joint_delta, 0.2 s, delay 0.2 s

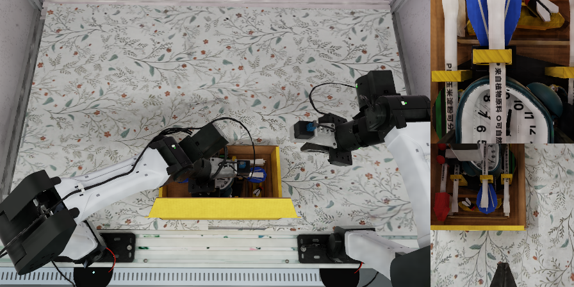R joints 2 77 66 -77 -35 -87, 213 -198 171, 1 57 -82, 100 -1 0, 0. L joints -54 94 56 -34 14 34, 172 3 58, 1 -40 -92, -100 0 -1, 72. Camera -6 11 867, 31 -1 -95, 1 -100 1

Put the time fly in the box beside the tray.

L502491499509504500489
